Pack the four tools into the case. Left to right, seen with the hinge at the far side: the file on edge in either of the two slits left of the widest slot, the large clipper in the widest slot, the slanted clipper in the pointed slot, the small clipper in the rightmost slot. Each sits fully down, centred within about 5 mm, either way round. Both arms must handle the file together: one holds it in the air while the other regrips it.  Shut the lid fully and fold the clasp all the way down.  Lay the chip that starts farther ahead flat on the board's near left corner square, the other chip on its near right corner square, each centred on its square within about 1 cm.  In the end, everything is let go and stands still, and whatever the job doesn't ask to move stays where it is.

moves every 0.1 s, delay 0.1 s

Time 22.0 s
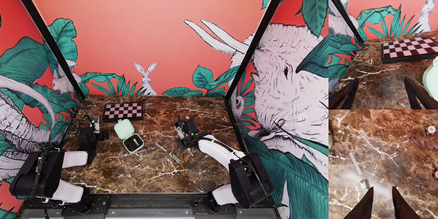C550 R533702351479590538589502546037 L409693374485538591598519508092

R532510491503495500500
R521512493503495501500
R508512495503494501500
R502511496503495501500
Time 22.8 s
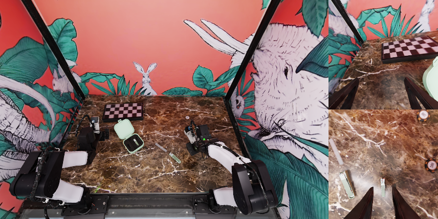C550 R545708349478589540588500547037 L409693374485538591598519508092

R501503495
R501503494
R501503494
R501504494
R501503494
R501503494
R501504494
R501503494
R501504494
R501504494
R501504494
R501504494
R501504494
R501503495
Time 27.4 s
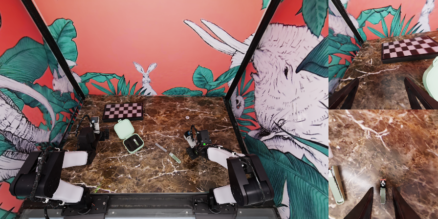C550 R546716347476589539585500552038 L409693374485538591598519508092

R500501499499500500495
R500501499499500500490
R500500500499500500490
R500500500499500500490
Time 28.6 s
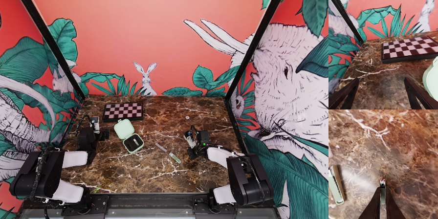C550 R546717346476589539585501552010 L409693374485538591598519508092

R500499500500500500505
hold
hold
hold
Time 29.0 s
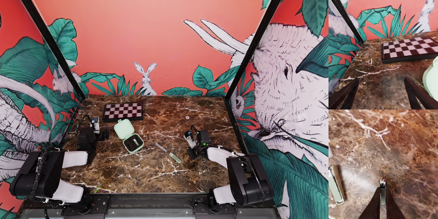C550 R546717346476589539585501552010 L409693374485538591598519508092

R500491500
R500483500
R494474503
R487467508
R471469512501499500500
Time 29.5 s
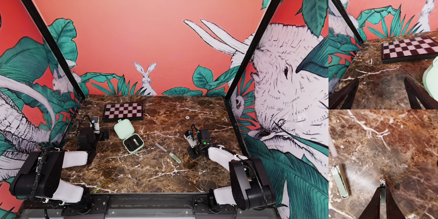C550 R545713346475589538585501553010 L409693374485538591598519508092

R457474512
R446481513498500498500
R443488516498502497500
R442496518498503497500
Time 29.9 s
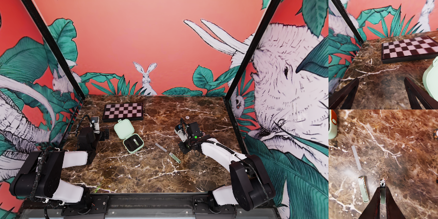C550 R529704350471589537581502559010 L409693374485538591598519508092

R442499519499504498500
R441500521501504498500
R439499522502504498500
R437498523502504499500
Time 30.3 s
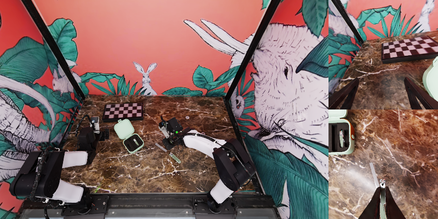C550 R508704354471590533579503562010 L409693374485538591598519508092

R437498523502503499500
R438499522502503499500
R439501520502502498500
R444502517502502498500
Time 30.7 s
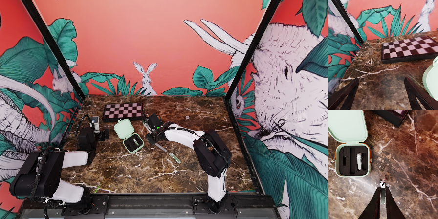C550 R486703361470589533577503563010 L409693374485538591598519508092

R449503515502502498500
R464509509501503498500
R474514505501503497500
R487517501501503497500
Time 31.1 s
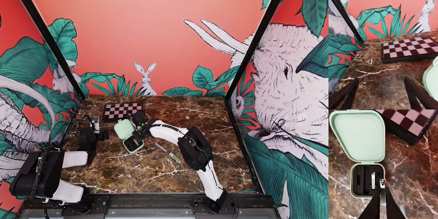C550 R469703365468589533576503565010 L409693374485538591598519508092

R493517500501503497500
R495514500502503498500
R495514501503503499500
R495512502503503499500
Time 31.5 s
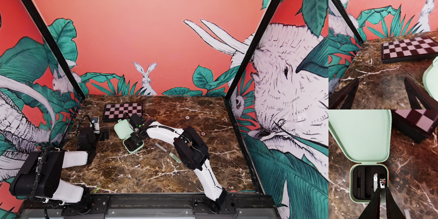C550 R467707364470590532577503564010 L409693374485538591598519508092

R496512502503502499500
R498511502502502498500
R498511502502502498500
R498510501502502498500
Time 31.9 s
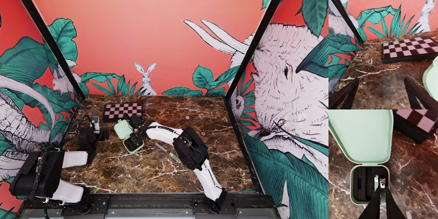C550 R466707364469589533577503564010 L409693374485538591598519508092

R498510501502502498500
R498509502502502498500
R498509502502502498500
R498509502502502498500
R498508502502502498500
R498508502502502498500
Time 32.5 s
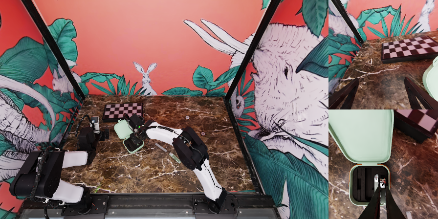C550 R466708364470590533577502564010 L409693374485538591598519508092

R498506502502502499500
R498503502502502500500
R498502503502502500500
R498502502
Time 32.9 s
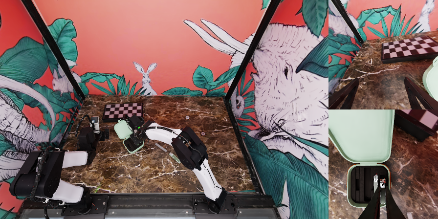C550 R466709364471590533577502563010 L409693374485538591598519508092

R498502502
R498502502
R498502502
R498502502
R498502502
R498502502
R498503502
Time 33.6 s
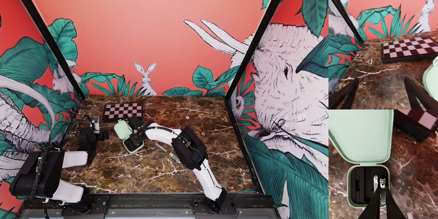C550 R466709364471590534578501563011 L409693374485538591598519508092

R499503501
hold
hold
hold
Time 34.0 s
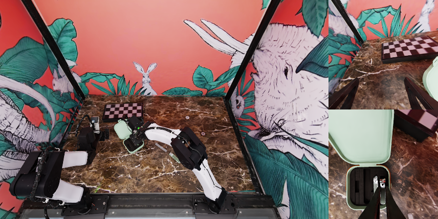C550 R466710364472589535578501562011 L409693374485538591598519508092

R498502501
R496504502500500502500
R497506502
R497507501500500501500
R499505500
R500505499
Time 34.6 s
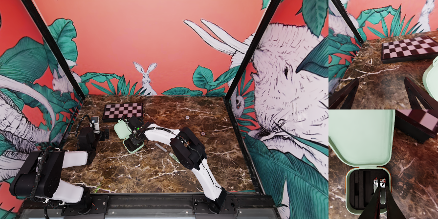C550 R465711365471589535578501562011 L409693374485538591598519508092

R501504498
R501503498
R501503498
R501503498
R501503498
R501503498
R501503498
R501503498
R501503498
R501502498
R501502499
